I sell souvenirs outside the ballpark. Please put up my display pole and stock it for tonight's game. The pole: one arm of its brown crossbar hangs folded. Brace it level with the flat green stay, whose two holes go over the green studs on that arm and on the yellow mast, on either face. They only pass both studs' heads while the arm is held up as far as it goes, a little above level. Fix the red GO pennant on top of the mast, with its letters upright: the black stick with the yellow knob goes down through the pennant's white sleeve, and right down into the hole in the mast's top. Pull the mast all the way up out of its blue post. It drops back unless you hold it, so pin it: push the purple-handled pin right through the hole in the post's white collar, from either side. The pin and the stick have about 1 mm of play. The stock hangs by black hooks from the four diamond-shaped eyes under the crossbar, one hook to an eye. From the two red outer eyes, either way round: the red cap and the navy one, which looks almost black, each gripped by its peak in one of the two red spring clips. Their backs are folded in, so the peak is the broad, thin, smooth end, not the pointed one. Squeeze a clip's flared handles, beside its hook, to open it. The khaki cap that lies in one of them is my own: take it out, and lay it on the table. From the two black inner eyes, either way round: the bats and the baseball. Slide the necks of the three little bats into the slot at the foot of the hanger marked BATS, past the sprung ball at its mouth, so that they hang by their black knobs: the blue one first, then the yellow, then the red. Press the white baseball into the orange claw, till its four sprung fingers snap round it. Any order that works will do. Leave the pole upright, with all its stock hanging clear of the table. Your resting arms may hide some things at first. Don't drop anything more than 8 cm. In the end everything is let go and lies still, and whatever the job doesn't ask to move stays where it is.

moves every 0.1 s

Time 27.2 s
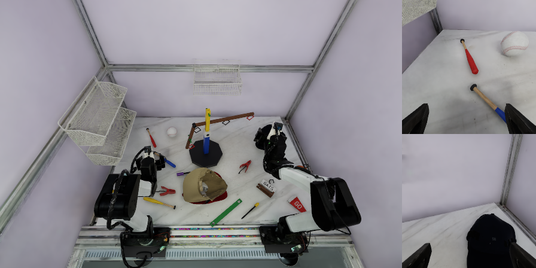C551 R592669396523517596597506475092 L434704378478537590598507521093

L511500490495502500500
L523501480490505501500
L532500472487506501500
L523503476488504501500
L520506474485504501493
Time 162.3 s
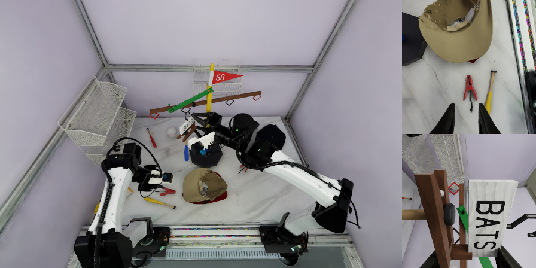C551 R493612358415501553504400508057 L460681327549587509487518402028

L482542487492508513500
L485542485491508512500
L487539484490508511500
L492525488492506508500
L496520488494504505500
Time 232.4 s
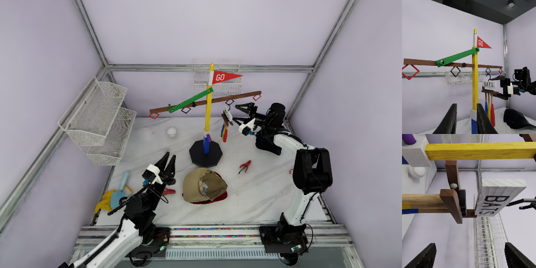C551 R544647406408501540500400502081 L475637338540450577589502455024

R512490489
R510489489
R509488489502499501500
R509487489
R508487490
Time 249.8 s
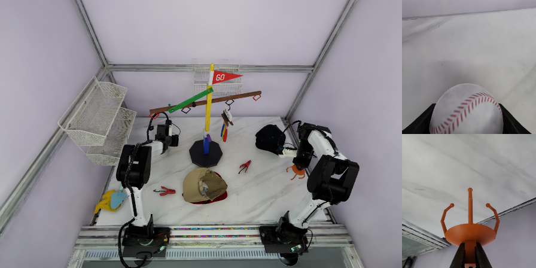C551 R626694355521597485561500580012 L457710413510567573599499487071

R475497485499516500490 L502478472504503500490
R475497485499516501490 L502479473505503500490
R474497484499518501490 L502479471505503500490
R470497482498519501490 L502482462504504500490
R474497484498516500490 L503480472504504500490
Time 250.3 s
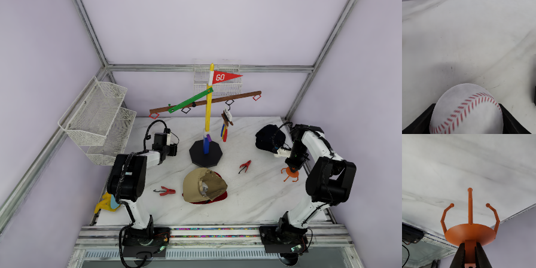C551 R618695352517597481574500567012 L456711397511569571599499485071

R475497484499517500490 L504482474503504500490
R475498483499518500490 L504486471501504500490
R472497482499519500490 L503492461499504500490
R475497484499516500490 L503493467498503500490
R475497484498517500490 L503494465498503500490
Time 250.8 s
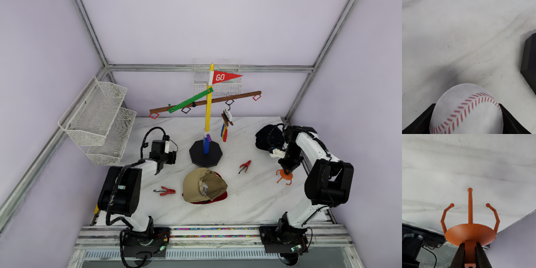C551 R610695349514597478585500553012 L457710384513570570599499483071

R475497483498518500490 L504495463498504500490
R472498481498519500490 L503497454497504500490
R476497483498517500490 L503496463498504500490
R474497482498518500490 L506496463498504500490
R471497482498520500490 L509497461498505501490
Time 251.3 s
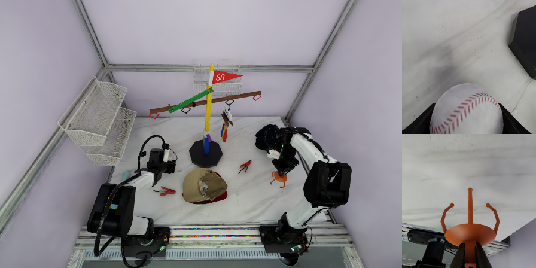C551 R602695346510596475593500536012 L458710370515572568598499480071

R470498481498520500490 L510498459497506501490
R465497479498523500490 L511500474500505500490
R462497477498527500490 L512503489502504500490
R457499479499529500490 L509513497502503500490
R455500482501531501490 L505517501503502499490
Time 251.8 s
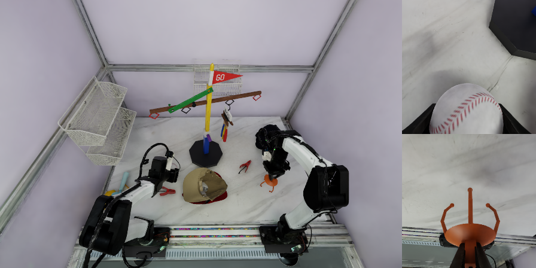C551 R588695340503596473599500512012 L463713361520573566596499472071

R455500482501532501490 L500514502503500499490
R455500483501533501490 L500508502502500500490
R455500483500533501490 L499506500
R455500483499533501490 L498510497
R457500482499528501490 L495506499498497501490
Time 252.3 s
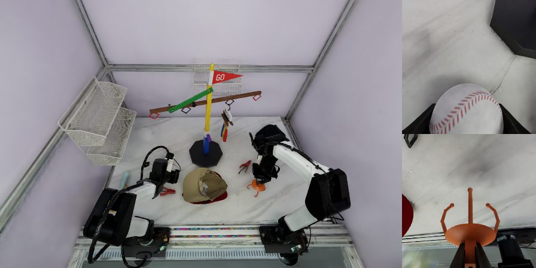C551 R571696334494596474598501479012 L463716362521570569596499472072

R461500482499524500490 L493502500498496501490
R473500486500517500490 L493502499497496501490
R482507489499514500490 L494502499497496501490
R489513492499511500490 L495502499497496501490
R490515493499509499490 L495502499497496501490
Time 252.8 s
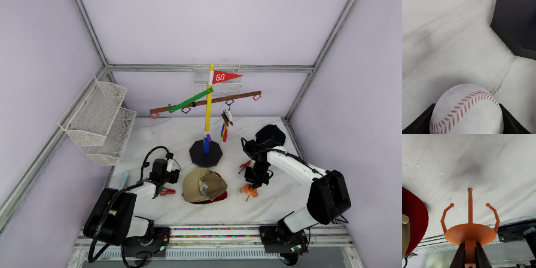C551 R563698329490596474593500463011 L463716362521570569596498473071

R491511495500506500490 L494502499497497502490
R493510498501504500490 L494502499497497502490
R496511498 L494502499497497502490
R498511497 L496502499498498501490
R498511497 L497502499
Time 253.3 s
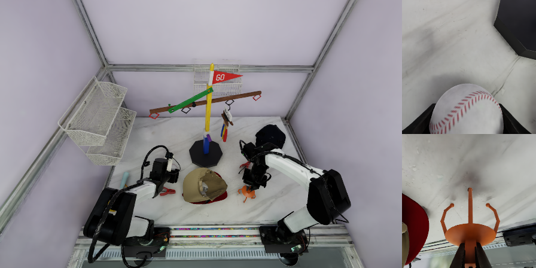C551 R561702329489596475591500459012 L463716362519571568597499475071

R500507499 L498502498
R502503501501501499490 L498502499
R503502500 L498502499
R502502499 L498502499
R502501499 L498502499
R502501498 L498502499
R501501498 L499502498
R501501498 L499502499
R501501498 L499501499
R502501498 L499501499
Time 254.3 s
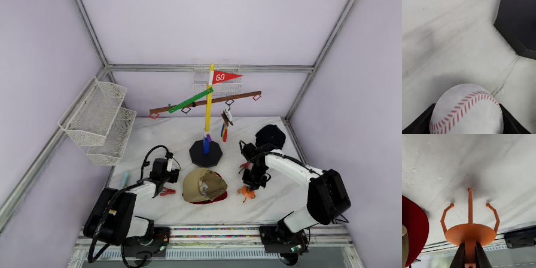C551 R561703329489596476591500459012 L463716362519571568597499475071

R501501499 L499502499
L499502499
L499501499
L499501499
L499502499
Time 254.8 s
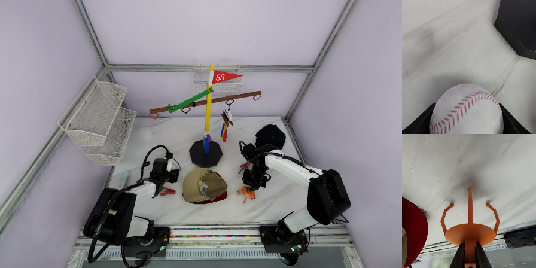C551 R562703329489596476591500459012 L463716362519571568597498475071

L499501499
L499501499
L499501499
L499501499
L499501499
hold
L499501499
L499501499
L499501499
L499501499
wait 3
L500501499
L500501500
R500500500500500500527 L500501500500500500522
R500500500500500500527 L500501500500500500522
R500500500500500500521 L502499501501501499516
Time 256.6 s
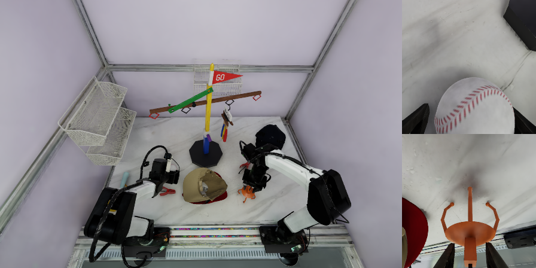C551 R562703329489596476591500459037 L460718361515574566598500478092

L509493504504503497500
L511492506505504497500
L510492505504504497500
L508493505504503497500
R504486499498499499500 L505490496501502498500
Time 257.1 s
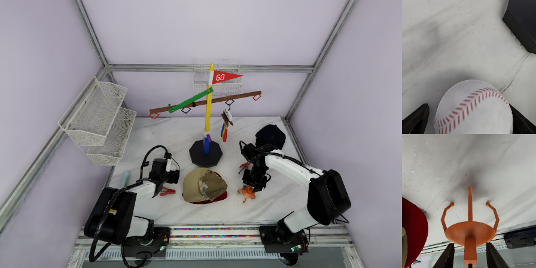C551 R562703329489596476591500459038 L460717362516573567597500478092

R508471498496499498500 L502486488497502500500
R511457497494498498500 L498484480494501501500
R512461496495498498500 L497489480493501501500
R510459502497498499500 L496483480493500501500
R506454510500498500500 L496476479494500501500
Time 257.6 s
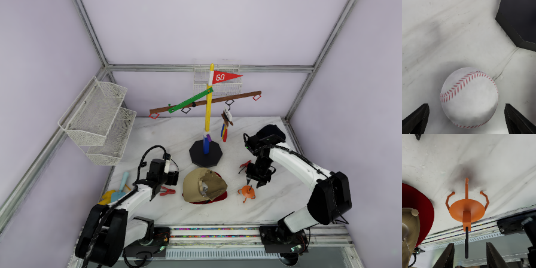C551 R564689332489596476591500458038 L460711356516574565597499477092

R503466512 L496464481496500501500
R502486506499499499500 L497462484497500501500
R504506495494499497500 L497473486495500501500
R503508495494499497500 L498481489495500501500
R502507496496499498500 L498485493497500501500
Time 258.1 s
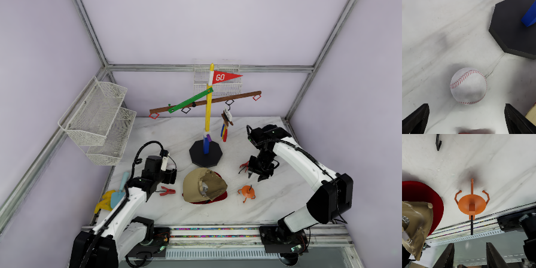C551 R564682335487597479591503458038 L459698353517574565597499476092

R502505497496499498500 L499483497
R502505498496499498500 L500481500501500500500
R501504499497499499500 L500481501
R501504499497499499500 L500482501502500499500
R501503499497499499500 L500483502
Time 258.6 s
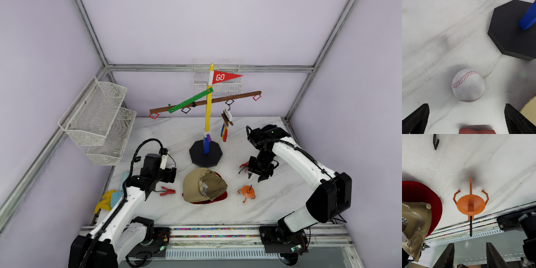C551 R564683334488597478591501458038 L459694353517574566597499476092

R501502499 L500483502503500499500
L501482502
L501484502
L500486502
L500489501
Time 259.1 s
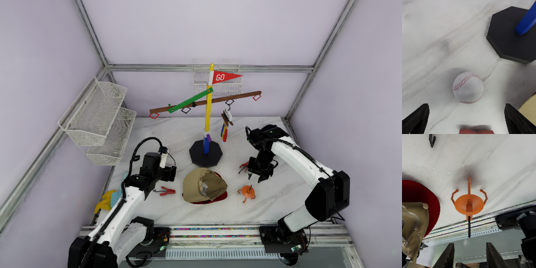C551 R564684334489596476591500458038 L460692354517572567597499476092

L500491500
L500491500
L500491501
L500492501
L500495500
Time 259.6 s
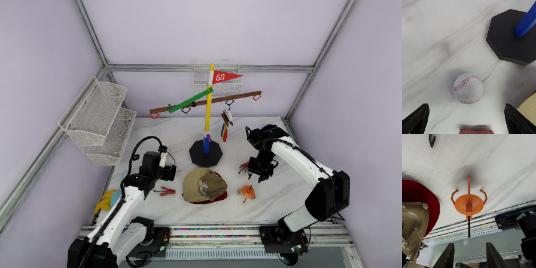C551 R564684334489596475591500458038 L460690354517572567597499476092

L500498499
hold
hold
hold
hold
R505503514504496497500 L509493494503496502500
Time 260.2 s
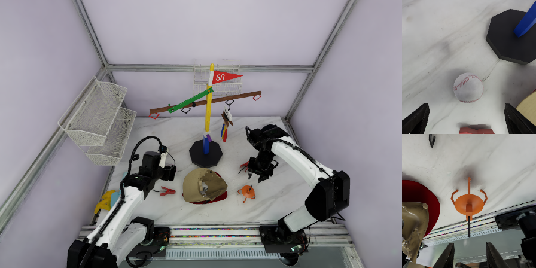C551 R564684334489596476591500459038 L460690353517572567597499476092

R511507528508491495500 L519487486505493503500
R513509535510489493500 L520484483506491504500
R514511535511486492500 L516483485506489504493
R513510533511485491500 L514485487505488505493
R513510532511484490500 L518486487506490506495
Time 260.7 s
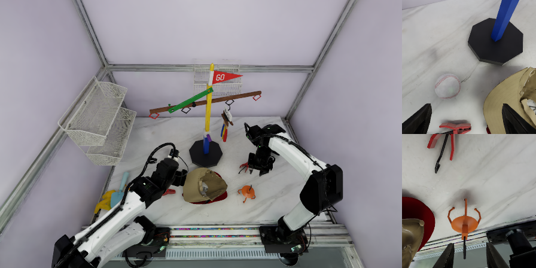C551 R569687344500599483595495471038 L475682346518567572596504473086

R509507525509489493500 L508491493504490505500
R508508521508489492500 L506492494505490504495
R507509518508488491500 L509489493506491503495
R508512518507486490500 L522485487508495503500
R506512515506489491500 L516488492507495503500
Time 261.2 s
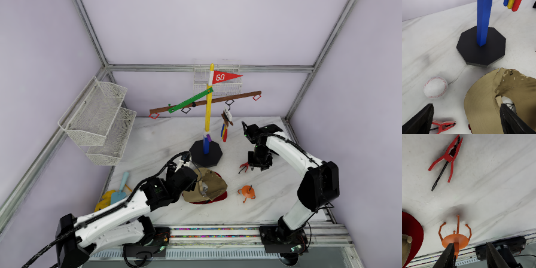C551 R572689351512599491598487482038 L487677340518563576595508471081

R506512513506488491500 L513489493507494502495
R507511513506488490500 L515490492508494501495
R508511516507486488500 L524488488509496500500
R507509514506488490500 L519490491508496500500
R507508513506488490500 L518491493509495498493
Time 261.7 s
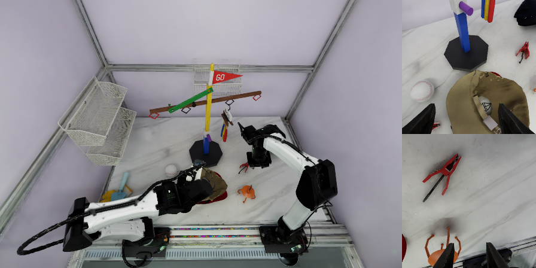C551 R575692355523597499597477494038 L499672334521557580595508469075

R508506513507488489500 L521490492510496496493
R508505514509487488500 L528489490511497494495
R506504512508489490500 L524490493510497494500
R506503513509489490500 L525491493511496492493
R507502514509489490500 L527492491511497492493
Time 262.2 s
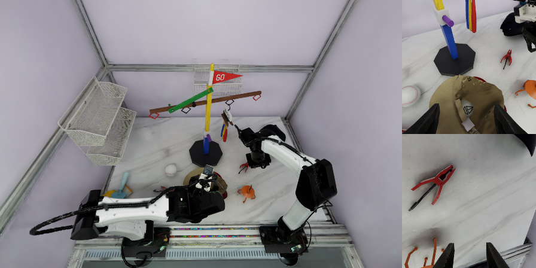C551 R578694358533594508594466505038 L510670328527548584594506467065

R507502514510488489500 L534493486512498491495
R506500513510489491500 L527493490510497493500
R506498514510489490500 L526499490510497493493
R506496515512488490500 L526505490510497493493
R506496517512487489500 L530512486511498493500
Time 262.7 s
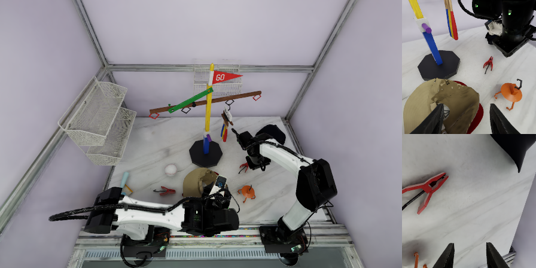C551 R581696361543589517588454515038 L524671320533538586593502463056

R504495513511490492500 L520510491509498495500
R504495516511490492500 L518513492509498495500
R505495516512488491500 L519517492510498496500
R506495516512487490500 L522525489511499499500
R509495518513487489500 L523532487511500500493
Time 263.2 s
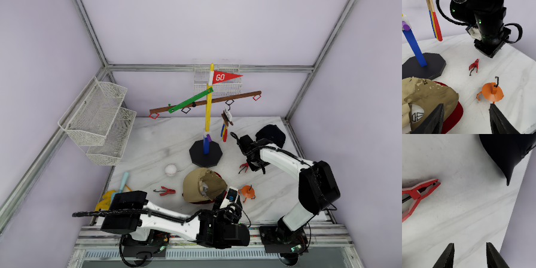C551 R584698364549582529579444523038 L535678314539529588592499460054

R510493521514488489500 L522531489511499499493
R512493522514489488500 L521530490511499497495
R511492522514489488500 L523528489510499496494
R509491522515489489500 L524526488510499494495
R509490522515488489500 L527523488509499493500
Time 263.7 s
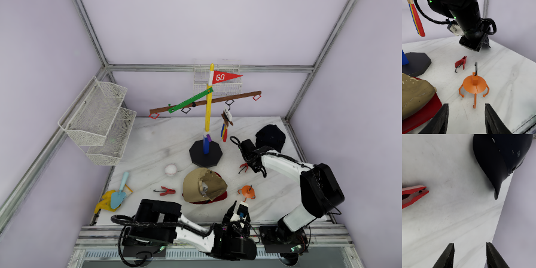C551 R588700368554572543566432531038 L547690307543519588590499456044

R505489519514492492500 L518514493507499494500
R505488519514491492500 L515512508505498496500
R506488519514490491500 L513512522503497497500
R508489517514489490500 L515520529503497499500
R509488519515487488500 L507519525503496502500
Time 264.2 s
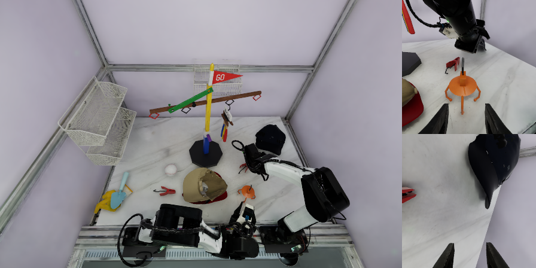C551 R591701371556563555553423535038 L555697311543513589590497457044

R509487522517485486500 L499511514502497502500
R506486523518482486500 L497503504
R501483524519480487500 L497502502
R496479523521479487500 L497502502
R492476521522478488500 L497503502
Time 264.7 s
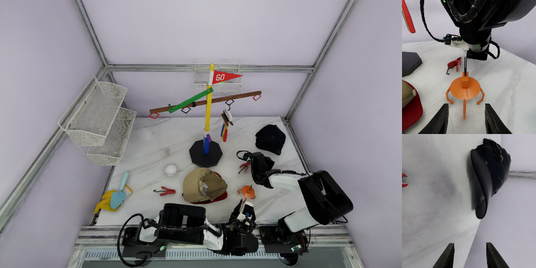C551 R595705373552548571528412539038 L555698313542513590591497458044

R490478515521479490500 L497503502
R490482511519480491500 L496503502
R493485514516486494500 L496503502
R496484518514490497500 L496503502
R498481521514494501500 L496504502
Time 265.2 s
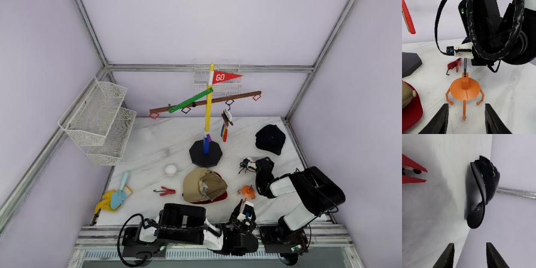C551 R595707375544536583510407535038 L555698313542512590591497458044

R498483518512496502500 L497504501
R498486515510496502500 L497504501
R497487515509497502500 L497504500
R498487515509497503500 L498504500
R498487515509497503500 L499503500
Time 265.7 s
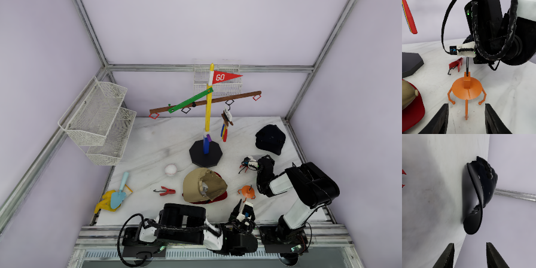C551 R597707379543534584508406534038 L554698313541512590591498459044

R498487512509498503500
R496487510509498503500
R494486508509498503500
R494486507509498503500
R495486507508498503500
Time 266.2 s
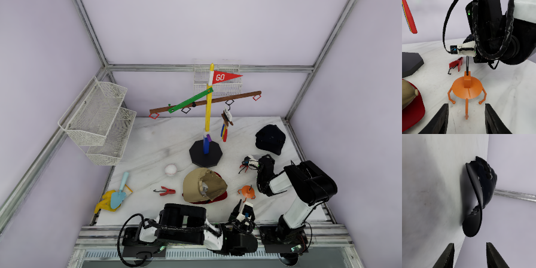C551 R597707380543533584508406533038 L554698313541512590591499459044

R495486507508498503500
R495488506507498503500
R496490505506499502500
R498493503504499502500
R499496501
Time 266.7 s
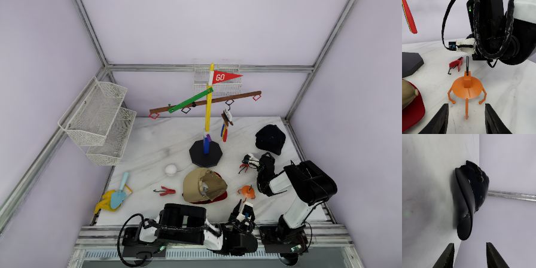C551 R596704381541529587509404527038 L554698313541512590591499459044

hold
hold
hold
L507503509500502501500
L513507518500503502500
L516508526500503502500
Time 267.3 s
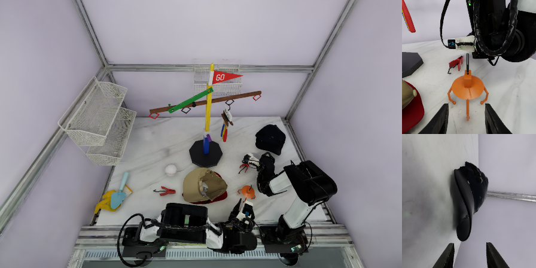C551 R596704381540528587510404527038 L554701316541514590591501459044

L518504529
L520497525500503498500
L521494521500504497500
L519494518500503497500
L518494518500503497500
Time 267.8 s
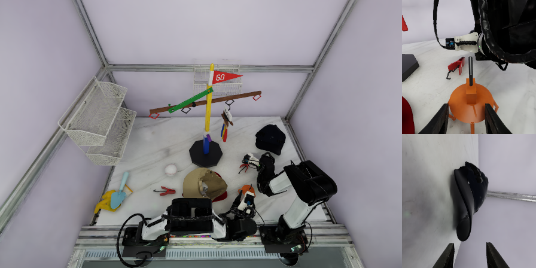C551 R596704381540528587510404527038 L558704326540514591591503459044

L515495515500502497500
L512496512
L509494507
L506492503500501498500
L506492502500500498493
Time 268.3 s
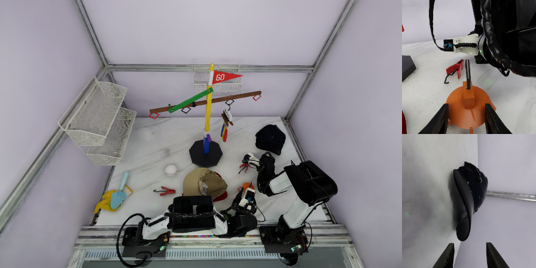C551 R596704381540528587510404526038 L560704329540514590591502459043

L506492502500500498493
L506492502500500498486
L505492502500500498486
L505493502500501498486
L504494502500501498486
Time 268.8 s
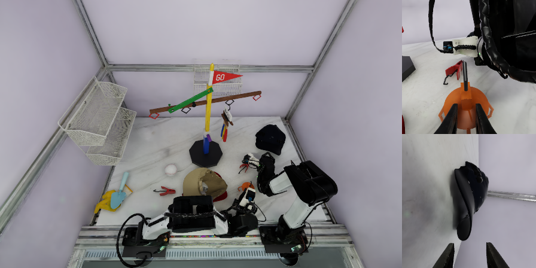C551 R596704381540529587510404527038 L560703329540514591591501459019

L503495502500501498487
L503495501500501499490
L502496500500501499493
L502497499500501499495
L501497500
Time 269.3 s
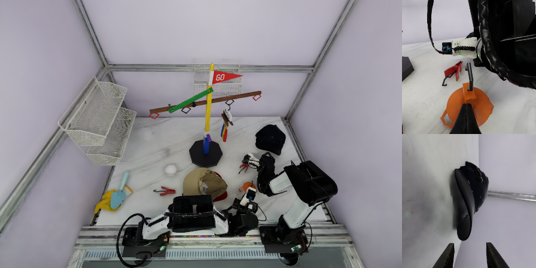C551 R596704381540529587510404527038 L561703330541514590591500459000

L501497500
L500497500
L499489500500499502500
L497481500500499504500
L498467500500499501500
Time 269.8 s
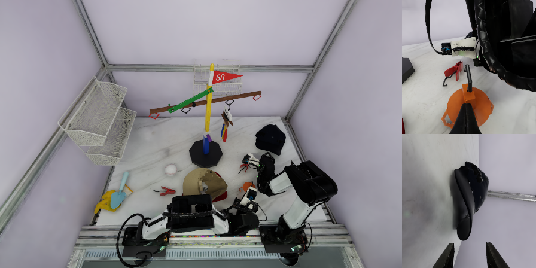C551 R596704381540529587510404527038 L561701330541515590591503458000

L500455500501499497500
L500466500501499496500
L499483500
L497498500
L497502500
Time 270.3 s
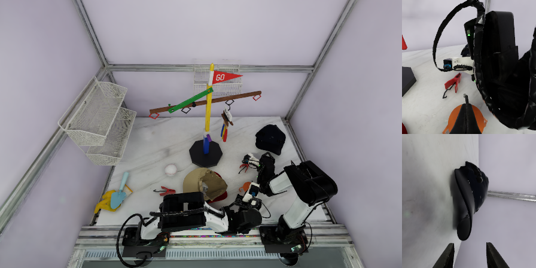C551 R596704381540529587510404527038 L562691330542512590591498458000

L497502500
L497501500
L497501500
L498500500
L498500500
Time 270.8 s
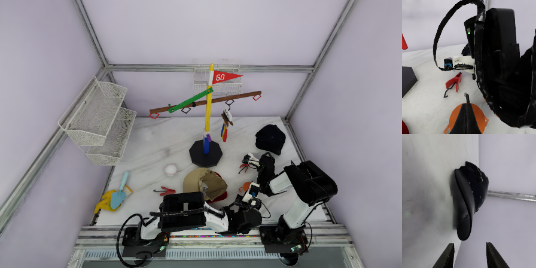C551 R596704381540529587510404527038 L562691330541513590591500459000

hold
hold
hold
hold
R504501514500497500500
R507503527500495500500
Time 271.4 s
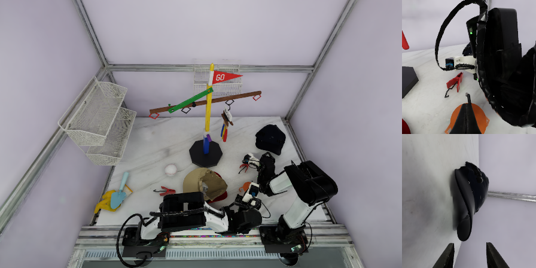C551 R597704382540529587510404527038 L561691330540513591591500459000

R511505535500495499500
R510507536500496499500
R507508531500496499500
R507508528500497499500
R505507522
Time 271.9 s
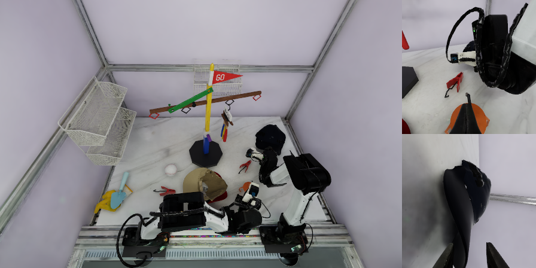C551 R602707393539530587511404527038 L561691330540513591591500459000

R504506517500499498500
R501504511
R500503508
R500502506500499498491
R500503505500499498491
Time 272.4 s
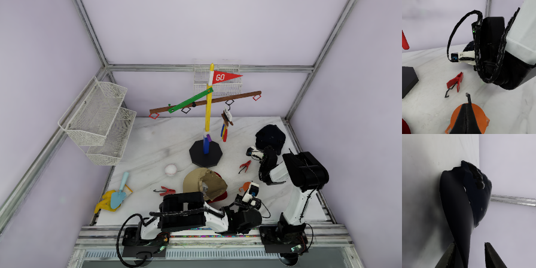C551 R603707395539529587511404527032 L561691330540513591591500459000

R500503506500499498482
R500503506500499499482
R500502504500499499484
R500500503500499499489
R500499502501499500492
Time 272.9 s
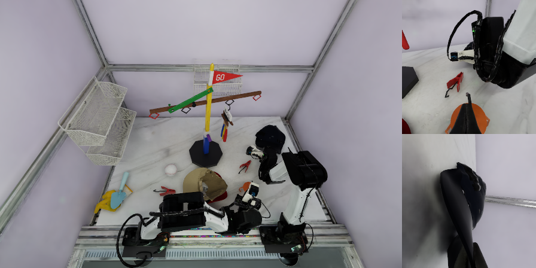C551 R603706398538526589509403524005 L561691330540513591591500459000

R500506498498500500495
R500511495496500501500
R501511495496501501500
R501510495496500501500
R501512493494501500496
R501514492491500500496
R501503490490501500496
R501492489488500500496
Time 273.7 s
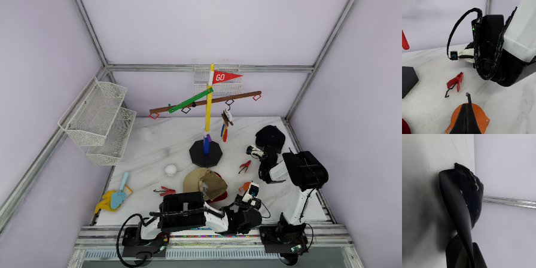C551 R603705397538528588508404526004 L561691330540513591591500459000

R501479489489501500496
R501467492492500500496
R500450500500500500496
R499433508508500500496
R499439511512500500496
